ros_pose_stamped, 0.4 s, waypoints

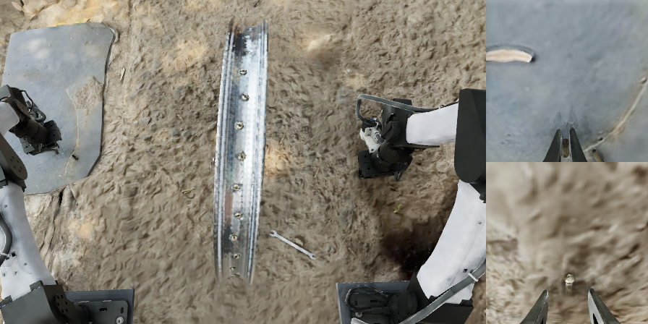R 323 -347 18, -2 0 -100, 12 -99 -1, 38. L 462 547 -91, 7 3 -100, 43 -90 0, 7. Camera 60 -1 870, 33 -2 -94, -3 -100 1
right_pose: {position: {x: 0.3231, y: -0.3470, z: 0.0177}, orientation: {x: -0.998, y: -0.061, z: 0.008, w: 0.003}}
right_gripper: {position: 0.0378}
left_pose: {position: {x: 0.4619, y: 0.5467, z: -0.0910}, orientation: {x: -0.975, y: -0.220, z: -0.035, w: 0.006}}
left_gripper: {position: 0.0065}

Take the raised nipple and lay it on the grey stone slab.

right_pose: {position: {x: 0.3226, y: -0.3470, z: 0.0132}, orientation: {x: -0.998, y: -0.061, z: 0.006, w: 0.002}}
right_gripper: {position: 0.0276}
left_pose: {position: {x: 0.4601, y: 0.5457, z: -0.0967}, orientation: {x: -0.975, y: -0.219, z: -0.034, w: 0.004}}
left_gripper: {position: 0.0000}
